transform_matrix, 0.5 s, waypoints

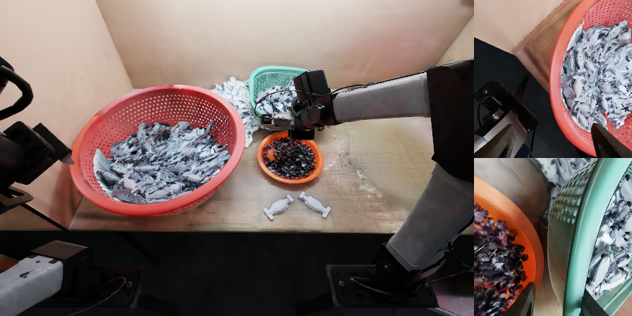R 432 -180 71, 62 6 -78, 78 -4 62, 41. L 125 311 252, 33 9 -94, 75 -63 20, 78. Camera -80 -4 568, 61 0 -79, 0 -100 0
right matrix: -0.007 0.784 0.620 0.432 0.997 -0.039 0.060 -0.180 0.071 0.619 -0.782 0.071; gripper: 0.041
left matrix: 0.568 0.753 0.333 0.125 0.775 -0.625 0.094 0.311 0.279 0.204 -0.938 0.252; gripper: 0.078

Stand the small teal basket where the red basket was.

right matrix: 0.002 0.772 0.636 0.442 0.998 -0.040 0.045 -0.180 0.060 0.634 -0.771 0.074; gripper: 0.000
left matrix: 0.549 0.764 0.338 0.125 0.786 -0.610 0.102 0.313 0.284 0.210 -0.935 0.253; gripper: 0.079
